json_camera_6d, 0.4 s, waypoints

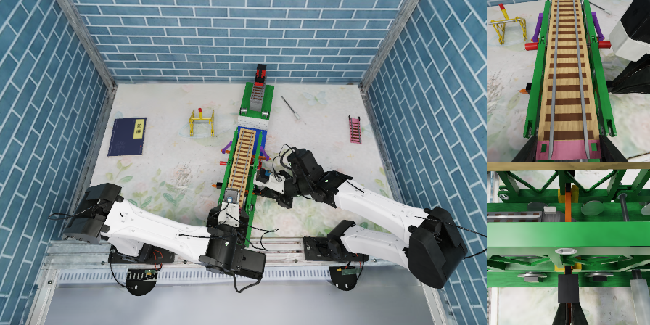R 66 100 845, -72 24 65, 17 -85 50, 5. L -33 131 737, 13 -46 88, 98 18 -5, 53. Camera 890, 2 -49 -87
{"right": {"position": [0.066, 0.100, 0.845], "rotation": [-0.669, -0.475, -0.572, 0.174, -0.848, 0.501], "gripper": 0.005}, "left": {"position": [-0.033, 0.131, 0.737], "rotation": [0.136, -0.869, -0.476, 0.982, 0.182, -0.053], "gripper": 0.053}}

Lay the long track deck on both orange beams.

{"right": {"position": [0.066, 0.100, 0.845], "rotation": [-0.669, -0.475, -0.572, 0.175, -0.848, 0.500], "gripper": 0.000}, "left": {"position": [-0.030, 0.141, 0.753], "rotation": [0.122, -0.873, -0.471, 0.983, 0.172, -0.065], "gripper": 0.011}}
